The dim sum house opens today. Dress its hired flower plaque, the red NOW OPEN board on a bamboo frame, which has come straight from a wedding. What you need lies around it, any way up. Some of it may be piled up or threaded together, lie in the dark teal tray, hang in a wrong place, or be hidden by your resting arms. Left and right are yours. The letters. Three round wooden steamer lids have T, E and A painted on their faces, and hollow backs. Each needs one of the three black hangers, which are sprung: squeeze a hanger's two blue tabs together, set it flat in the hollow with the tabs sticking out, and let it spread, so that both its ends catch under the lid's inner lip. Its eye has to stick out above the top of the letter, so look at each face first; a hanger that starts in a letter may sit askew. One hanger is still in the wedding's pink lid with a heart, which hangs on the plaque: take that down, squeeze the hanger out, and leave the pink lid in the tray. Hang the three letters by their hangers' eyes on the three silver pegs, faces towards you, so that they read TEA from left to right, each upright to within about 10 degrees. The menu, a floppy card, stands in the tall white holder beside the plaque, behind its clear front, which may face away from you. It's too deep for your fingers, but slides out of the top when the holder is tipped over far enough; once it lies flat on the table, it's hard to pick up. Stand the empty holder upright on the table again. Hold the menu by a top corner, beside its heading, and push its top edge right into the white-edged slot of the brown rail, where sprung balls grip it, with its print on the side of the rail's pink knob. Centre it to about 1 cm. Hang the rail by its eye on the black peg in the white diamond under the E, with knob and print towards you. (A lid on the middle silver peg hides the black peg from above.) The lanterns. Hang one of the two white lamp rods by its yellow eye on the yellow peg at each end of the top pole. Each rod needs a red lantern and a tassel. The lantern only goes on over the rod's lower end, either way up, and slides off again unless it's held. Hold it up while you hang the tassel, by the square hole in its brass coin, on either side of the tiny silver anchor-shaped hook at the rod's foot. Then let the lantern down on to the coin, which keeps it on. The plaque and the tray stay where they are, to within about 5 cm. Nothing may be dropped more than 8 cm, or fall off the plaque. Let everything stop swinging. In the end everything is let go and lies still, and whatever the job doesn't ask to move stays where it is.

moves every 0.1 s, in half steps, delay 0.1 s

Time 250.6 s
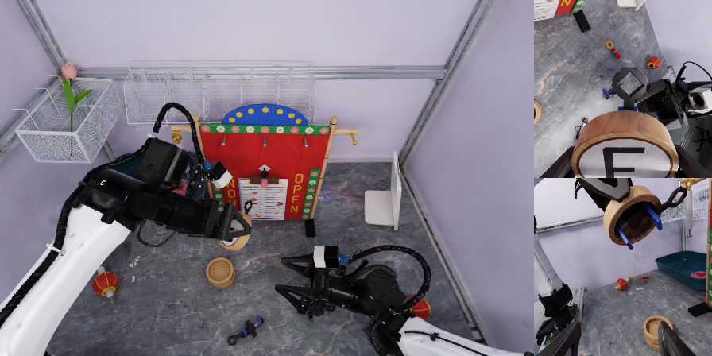C548 R508641311404500528527528592061 L485623330567570523571446455077

R540582509422522448500 L503430609617454527490
R545572506422526446500 L500420605615446517490
R551568501422526444500 L500410605616438507490
R550566499424528444500 L495402600612430493490
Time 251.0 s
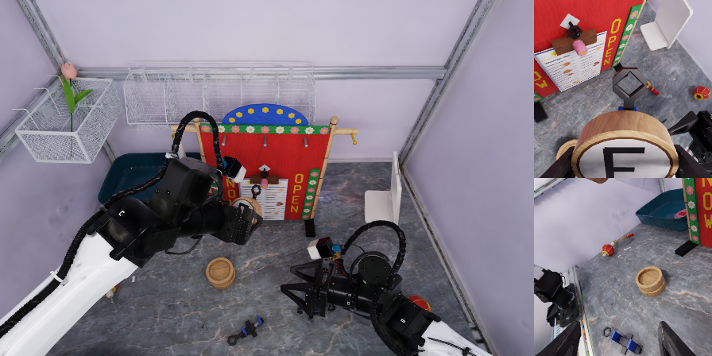C548 R512649314412534532546549574061 L489623340551560562583482448077

R552562499424528444500 L492394592608426481490
R552562499425528441500 L485394581601420470490
R552554499425528441500 L479394571595416459490
R552552497427526441500 L485420567581418457490
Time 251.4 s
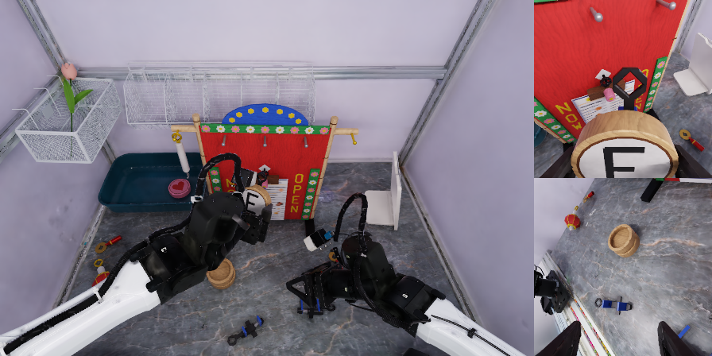C548 R517658318431568523570554547061 L492621350531526592595500468077

R554544495430526443500 L494456561567424457490
R554542495431524441500 L501480568546442468490
R554542493431522439500 L504486574533458477490
R552540493431520437500 L495472565522474483490
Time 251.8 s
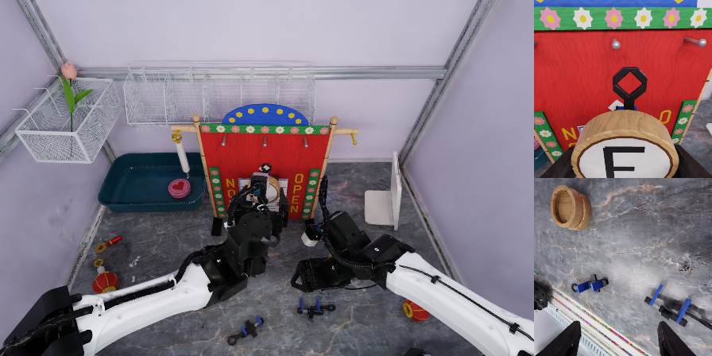C548 R522667321457590501588542521061 L498628360508505600600500492077

R553536491429520437500 L488452558516482486490
R550534497431518437500 L481440537514488486490
R545534502433518438500 L485442520514492486490
R533542504447514449500 L489458510511494488490
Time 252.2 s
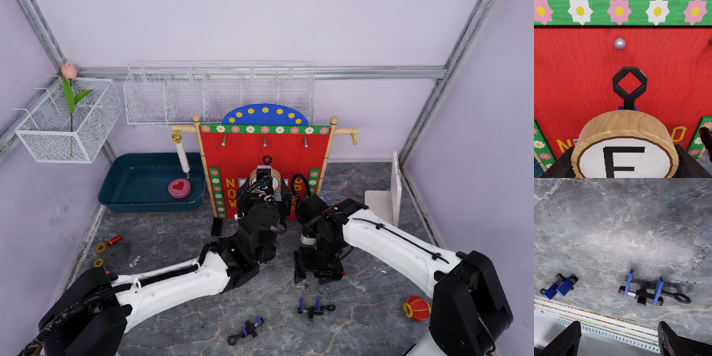C548 R525677326484595473598517503061 L497626367503502600600498497077

R523548503458512459500 L493466505509494491490
R515540492474510475500 L493466505509494491490
R506532487488508487500 L493466505509494491490
R506510485493506493500 L493470505509494491490
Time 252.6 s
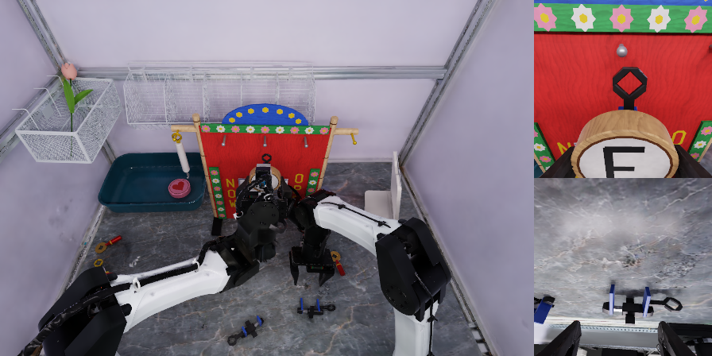C548 R526687327496591458600504498061 L497625367502501600600497498077

R508502483493504495500 L493478505507496493490
R508494487493504495500 L494490503503496496490
R508494487493504495500 L496498503
R508494487493504495500
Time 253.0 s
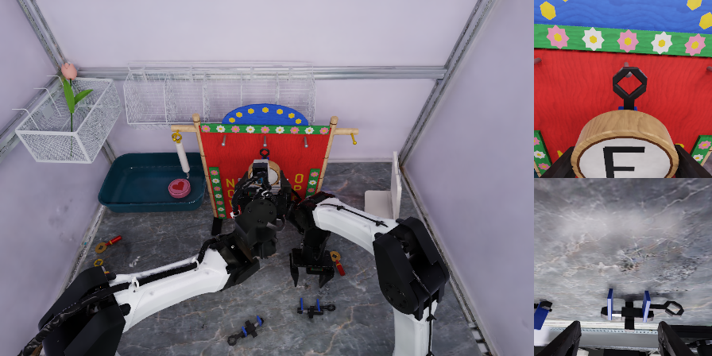C548 R526688327496591458600503497061 L497621368501497600600493499077

R508494487493504495500
R508494487493504495500 L500504500
R508494487493502495500
R508494487493502495500 L500504500
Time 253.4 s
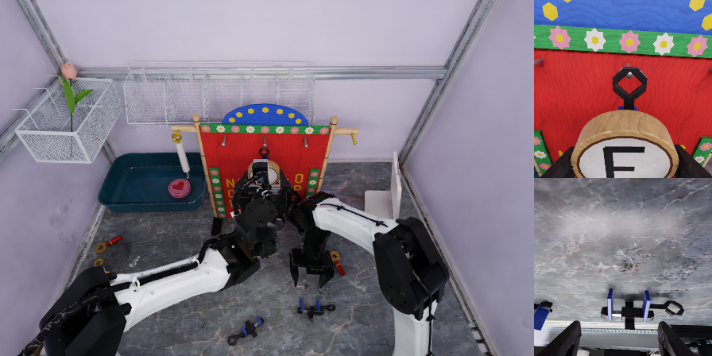C548 R527688327496591458600503496061 L496621368500497600600493500077

R508494487496502497500 L500504500
R507496491
R503498494
R500496498
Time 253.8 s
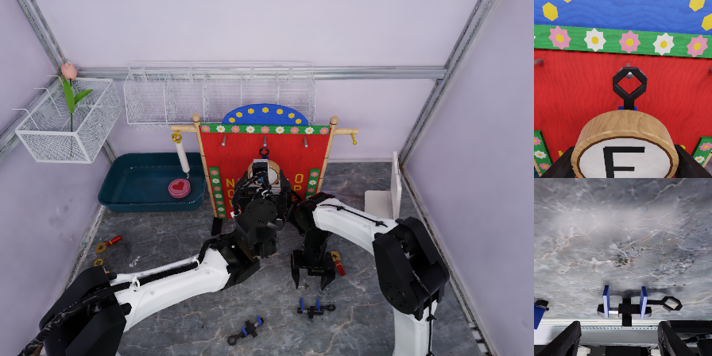C548 R528688325498590456600501495061 L496621368500497600600493500077

hold
hold
hold
hold
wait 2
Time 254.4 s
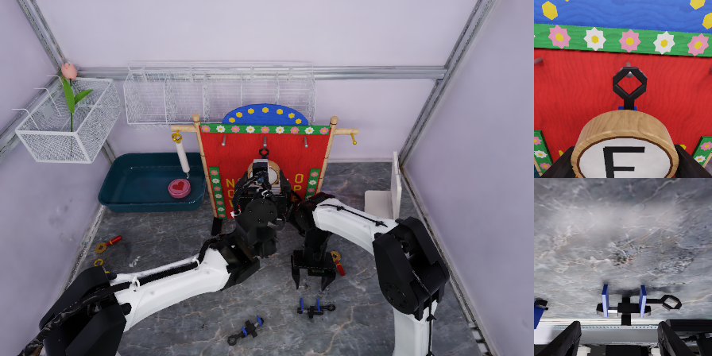C548 R528687325498590456600500495061 L496622368500498600600494500077

hold
hold
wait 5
R498516500504500501500 L503502508
R496534499506500503500 L504504518
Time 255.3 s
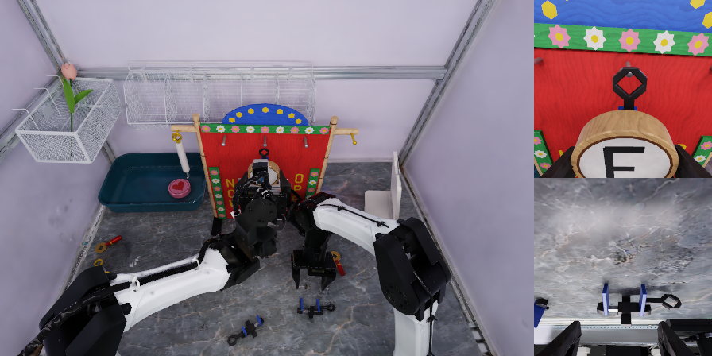C548 R528687325497590456600501495061 L496622368500498600600494500077

R495544493506500503500 L505502524
R493546491506500503500 L506498527500500498490
R488544489506500503500 L508490517
R487540490506500503500 L509486509
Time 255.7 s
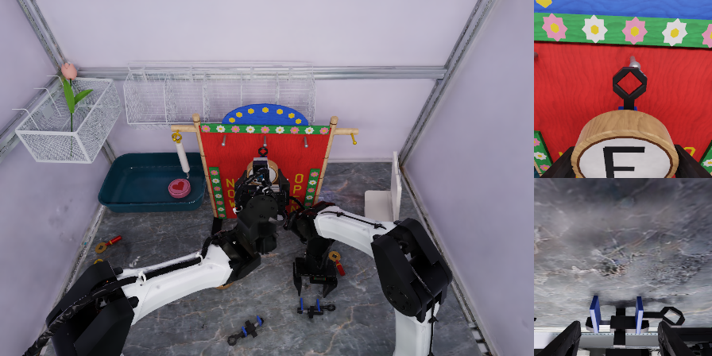C548 R529694321498590456600500495061 L495624372498499600600495502077

R489534491504500503500 L510488503
R491530491 L510490503
R491520495502500502500 L510490503
R491510495 L508492501
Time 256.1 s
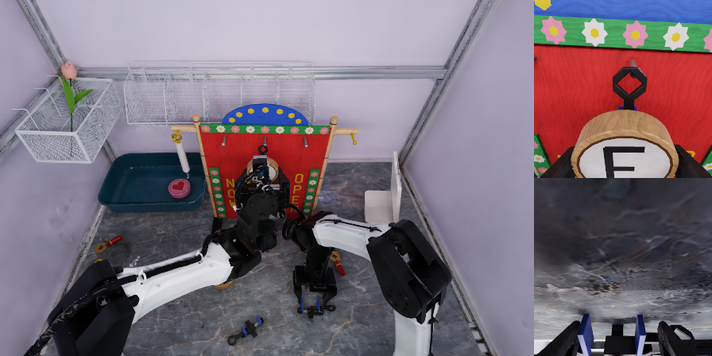C548 R530699319499590456600499495061 L496623372498498600600494501077

R488502502 L506496499
R490502501 L504500499
R490502501
R490502501
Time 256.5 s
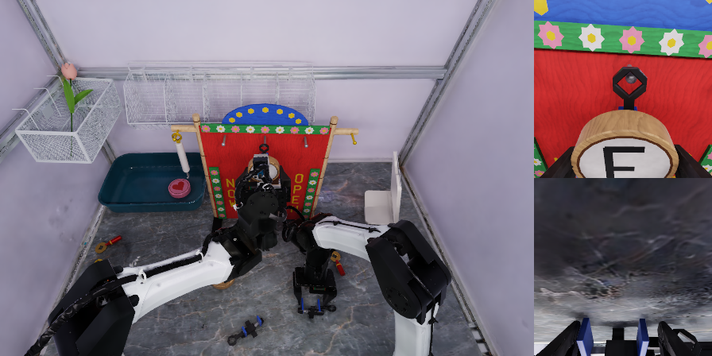C548 R530699319499590456600499495061 L497622372499498600600493501077

R490502501
R490502501
R492502501
R494500501
R496500501500500502463
R496500501500500502463
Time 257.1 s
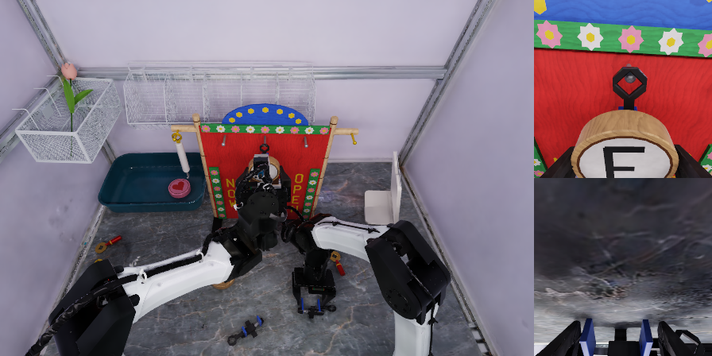C548 R529699319499590457600499495045 L497622372499498600600493501077

R496502501500500502480
R496500501500500502487
R498500500500500502487
R498500500500500502487
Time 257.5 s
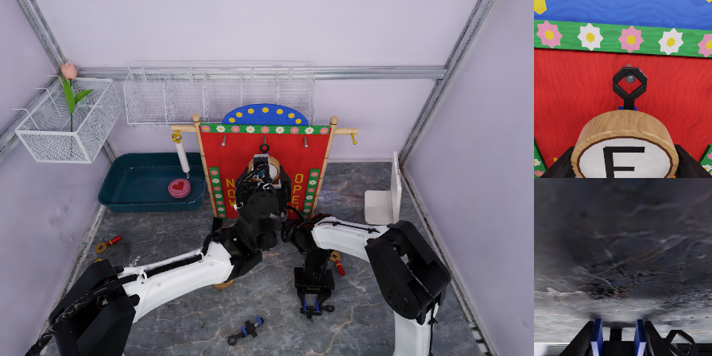C548 R529699319498590457600500495038 L497622372499498600600493501077

R501486496498500498490
R505472493496500497490
R509462491494500497490
R511456488493500495490
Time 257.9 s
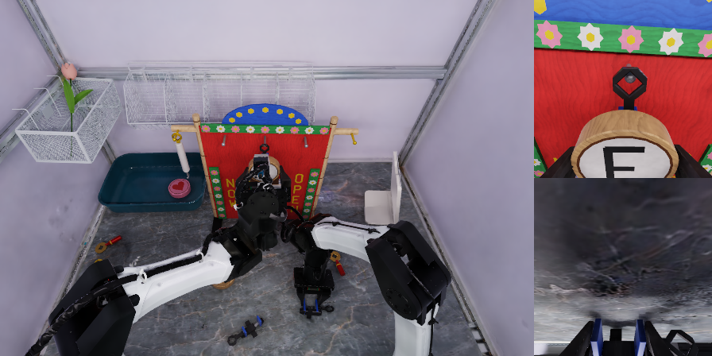C548 R529698318498590456600500495038 L497622372499498600600493501077

R509466491493500495490
R507470495496500497490
R506472497
R504470499498500498490
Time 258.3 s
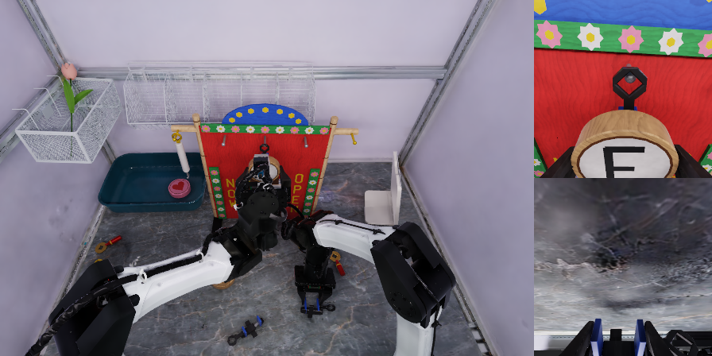C548 R529695318498589455600499495038 L497622372499498600600493501077

R503468504
R504470501500500498490
R503478504500500498490
R503484504502500500490
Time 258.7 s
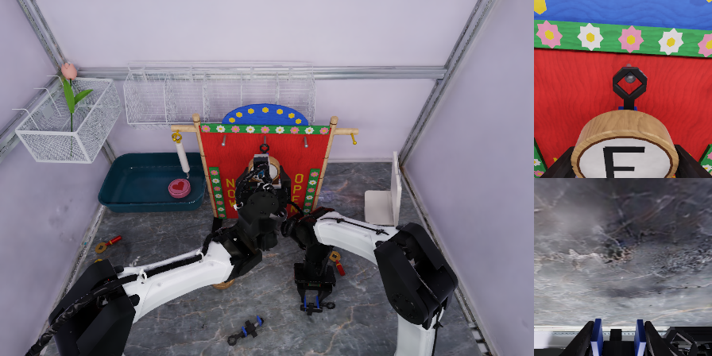C548 R528692319497590456600500495038 L497622372499498600600493501077

R503488504
R504488501
R504490501
R504490501
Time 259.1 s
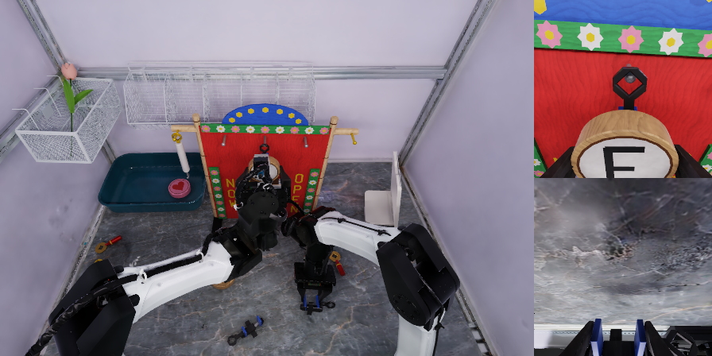C548 R528692319497590457600501495038 L497622372499498600600493501077

R504492501
R504492501
R504492501
R504494501
R504496501
R504498501
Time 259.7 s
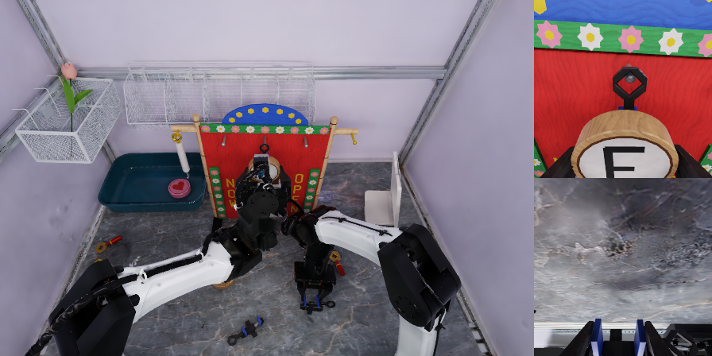C548 R528690319497590457600501495038 L497622372499498600600493501077

R504500501
hold
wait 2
R507500523517498504490 L503498506
R517500548532498510490 L506498513
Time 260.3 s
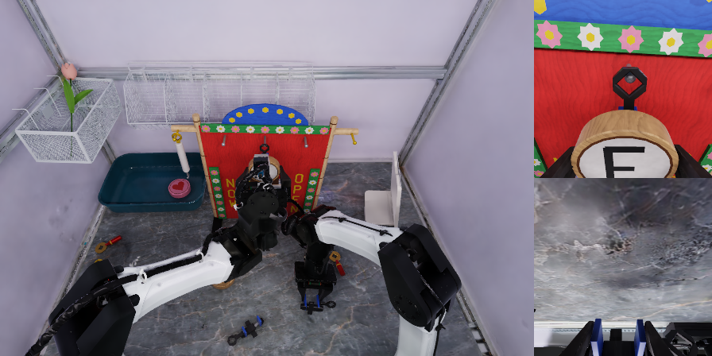C548 R528690319497590457600501495038 L497622372499498600600493501077

R541486579558498514490 L507500519
R566476600577498518490 L503506522
R584462616594500511490 L499512524
R590452629604500506490 L498512527498502502490
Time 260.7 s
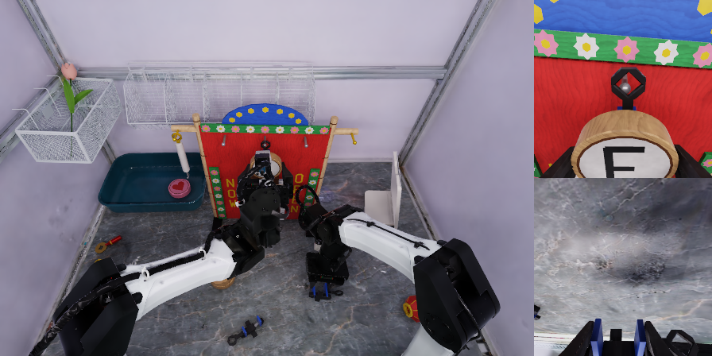C548 R538683329489599488599511494038 L498620373499497600600491501077

R591448637609502497490 L498520527
R590446641612506493490 L497528523
R590444643615510486490 L496528519
R590438645619514486490 L496528519497502506490
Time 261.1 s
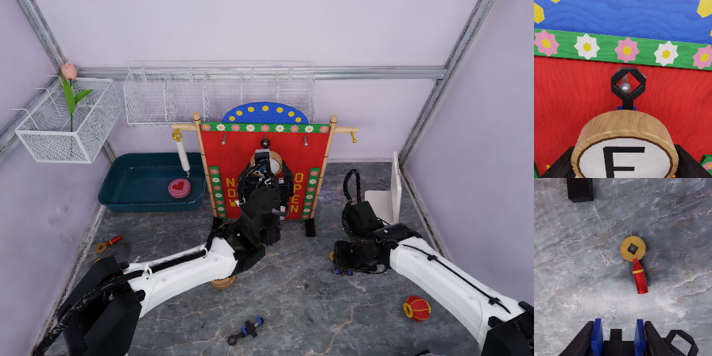C548 R554675342491592538599512495038 L498620375499496600599490501077

R591434639617518482490 L494528517495502507490
R592430631616520480490 L494528517495502507490
R586428615608522477490 L494528517495502507490
R582426602604524478490 L494528517495502507490
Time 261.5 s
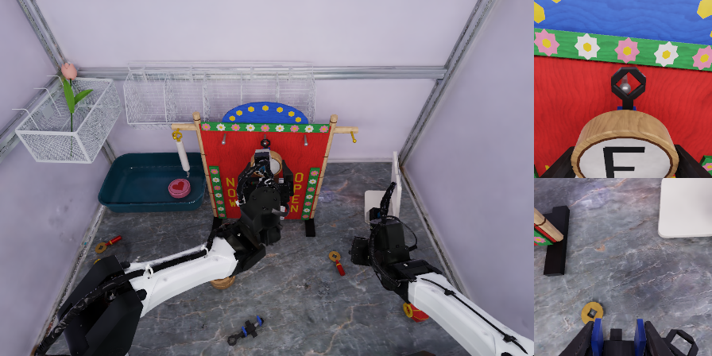C548 R569674353504567574599506489038 L498620375499496600599490500077

R573430589594526477490 L496528515495500507490
R569440577584526481490 L495528511495500507490
R558462559570524482490 L500516502
R551476546559520486490 L503502492
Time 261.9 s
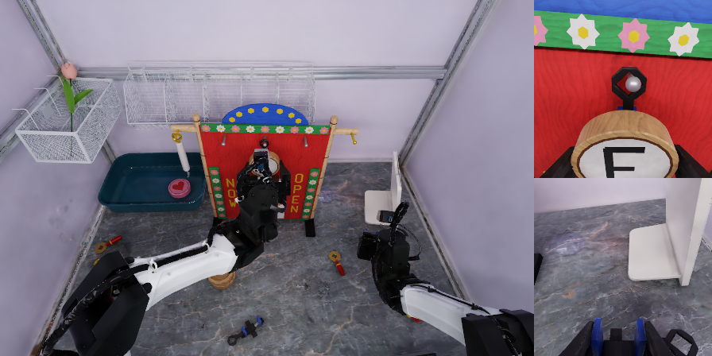C548 R578676362519544588598500479038 L497623378499497600600492501078

R535488532545514490490 L503502492
R521496521533508493490 L503502492
R512496515527504494490 L505502491
R507506507522502497490 L503502492
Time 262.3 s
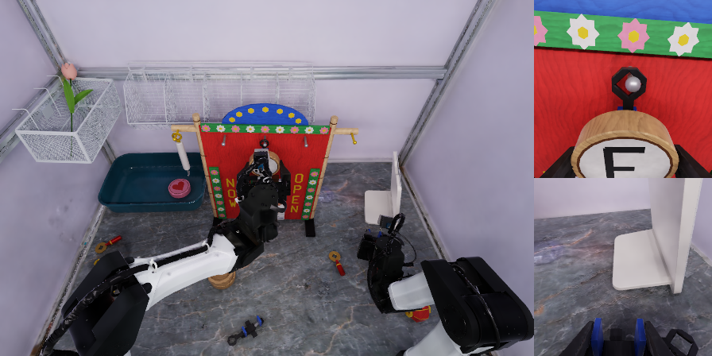C548 R582683365524537590597497475038 L497623378499497600600492501077

R508514501516502498490 L503502492
R508520497512502498490 L505502491
R508510497510502499490 L505502491
R505500495510502499490 L503502492
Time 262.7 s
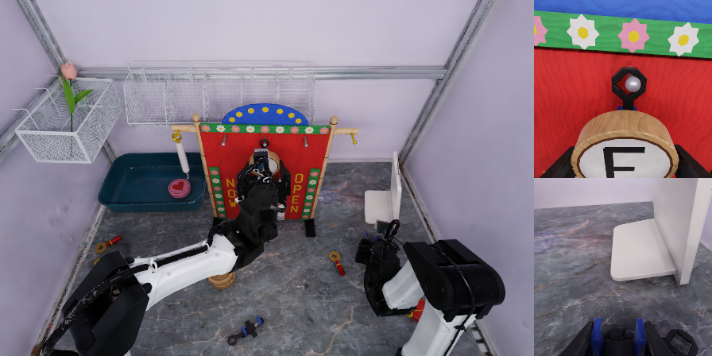C548 R582688365524536590597497475038 L497623378499497600600492501077

R505500493506502497490 L503502492
R505500493506502497490 L503502492
R505500493 L505502491
R505500493 L503502492
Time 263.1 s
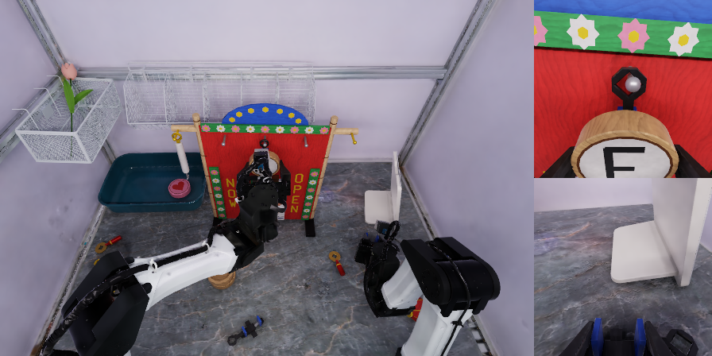C548 R582688365524536590597497475038 L497623378499497600600492501077

R505500493 L505502491
R505500493 L505502491
R505498493 L503502492
R505498493 L503502492
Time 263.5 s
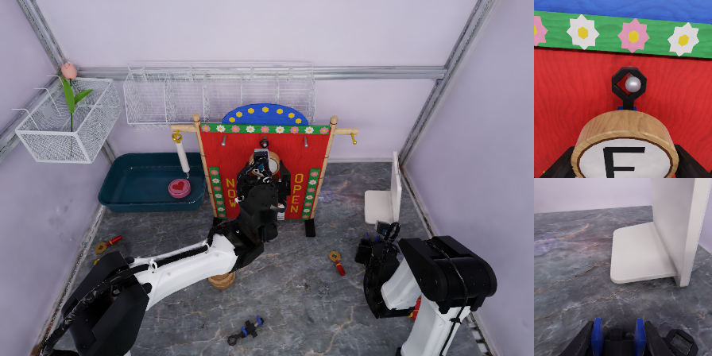C548 R582688365525534591597497475038 L497623378499497600600492501077

R503498496 L503502492
L503502492
L503502492
L503502492
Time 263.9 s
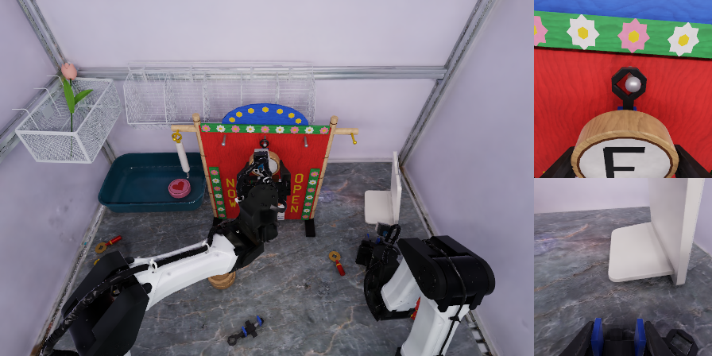C548 R582688364525534591597496474038 L497623378499497600600492501077

L503502492
L503502492
L503502492498500502514
L503502492498500502513
L503502492498500502511
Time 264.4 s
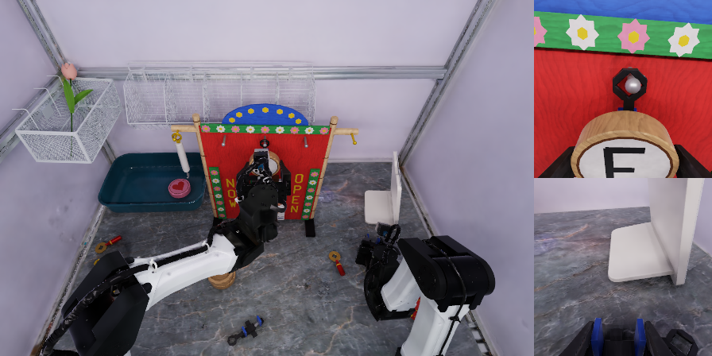C548 R582688364526534591597496474038 L497623378499497600600492501084

L505500489
L505498489
L503498492
L496500472500496500500
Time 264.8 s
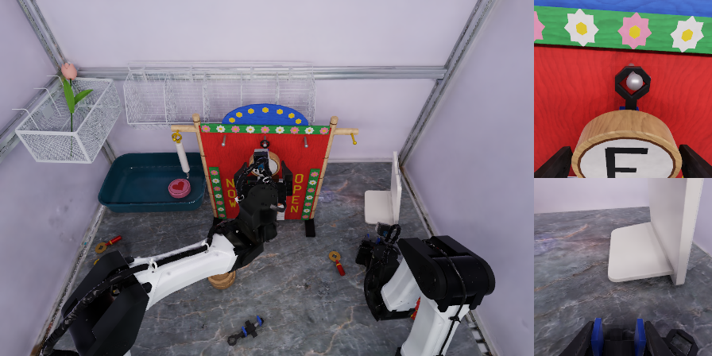C548 R583688364526534591597496474038 L497624378499498600600493501089

L493504450498494502500
R500498502500500500528 L493526416486504516500
R500500502500500500528 L490530394479512527500
R500504488492500499520 L466554396458524544500
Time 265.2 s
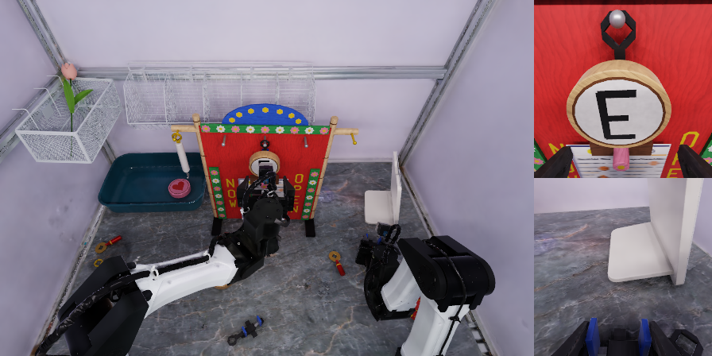C548 R583688364526534591596496474064 L497633368502507600600504497089

R499506476482502498500 L447584406439530557500
R496480468484500500500 L432606416423532561500
R492450469492500499500 L422624418413530558500
R491442479500500502500 L422624416408526549500
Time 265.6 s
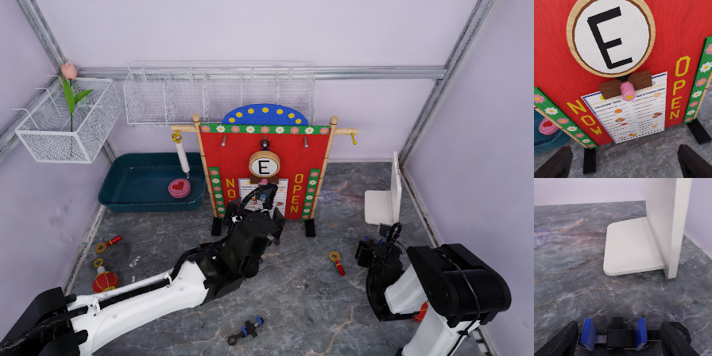C548 R584684361527536589596495473065 L489644355511538592594527478089

R488454485502498502500 L426608413404522539500
R487480492500498502500 L432580416404516525500
R488490498 L436562418405510517500
R488496500 L441566419403504513500
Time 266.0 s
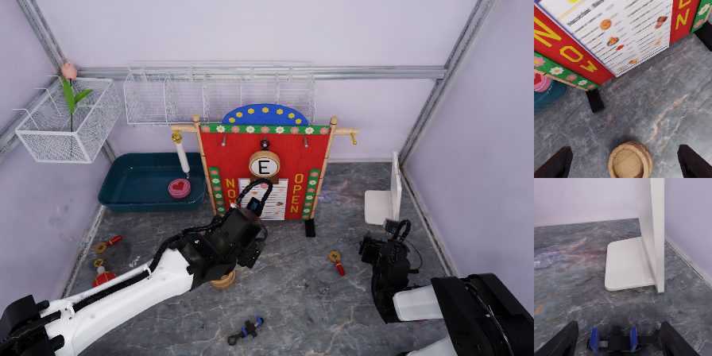C548 R583678360528534590596495472065 L478657345508576565586528457089

R490492499 L447576418401502511500
R490488503 L450580428402496507500
R488488504504496503500 L453570438408492504500
R488488504506496503500 L465562464429492499500
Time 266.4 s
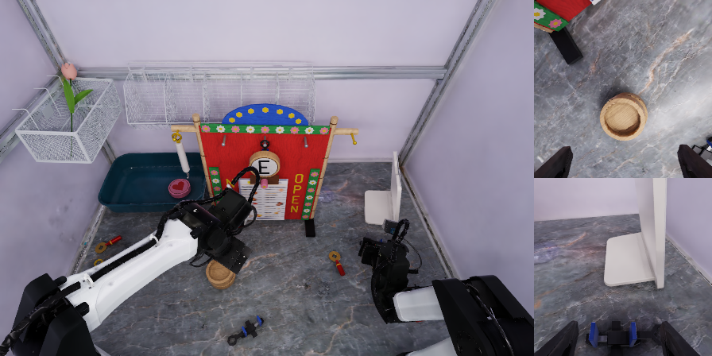C548 R583678359528536589596494472065 L471668338502596529586513451089

R488486504506496503500 L476560483449492499500
R490488503506496503500 L487550492473496498500
R492488503504498503500 L496540503490500499500
R494490503 L498520498496502501500
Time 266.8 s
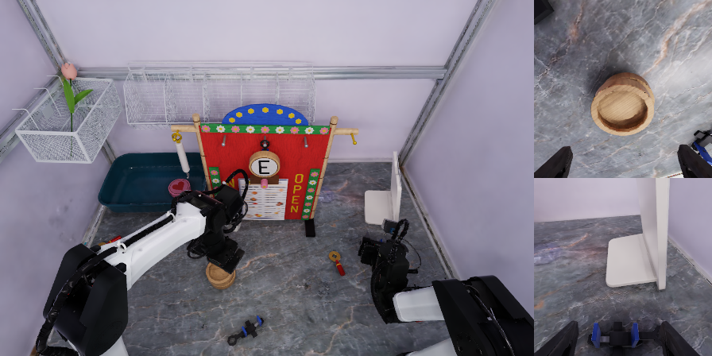C548 R583678359527535590596495473065 L466679336501600504589502454089

R494494503 L495512495
L495508493
R498504500 L495506493
L495504495
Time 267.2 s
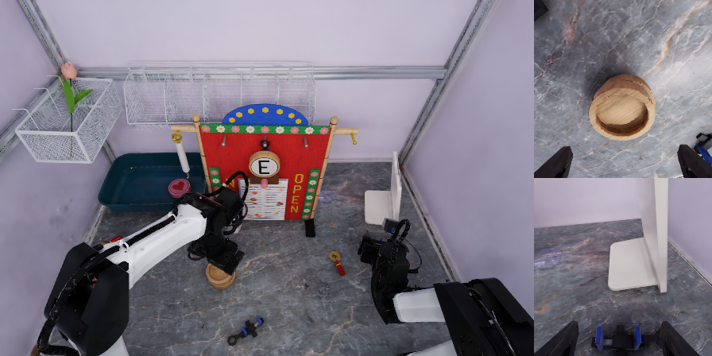C548 R582676359527534590596497473065 L466681336501600504588501453089

L495504495
L495504495
L495504495
L495502495
L497502496
L497502496
L497502496
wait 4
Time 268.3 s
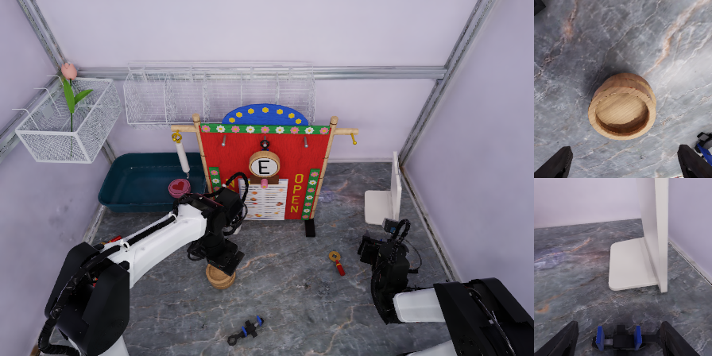C548 R582676359526534590596497473065 L466681336500600503588501453089

hold
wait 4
L506516511502498498500
L509532521505498495500
L509546521505498495500
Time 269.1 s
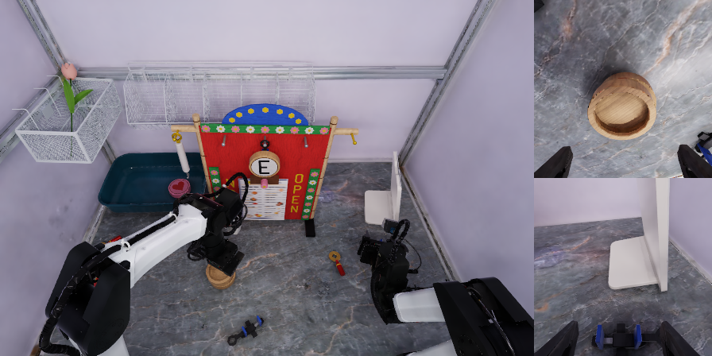C548 R582677359526534590596497473065 L466682336500600503588501453090

L506550517505498495500
L508546513505498495500
L508542513505500495500
L507536509504500497500
